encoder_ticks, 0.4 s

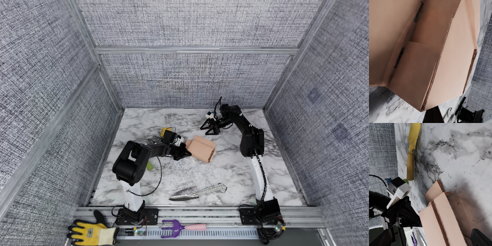R joints 11 153 141 -78 -61 -4, 467 -60 81, -17 86 -48, 15 -46 -87, 84. L joints -23 108 53 -2 45 -45, 322 40 40, 9 -80 -59, 9 -58 81, 0. Camera -124 72 881, 64 0 -77, 0 -100 0
2173,3792,3651,1159,1351,2003,84,1791,3275,2655,2027,2555,1534,0

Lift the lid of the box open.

2173,3872,3737,1068,1324,1955,85,1797,3274,2655,2019,2559,1542,0
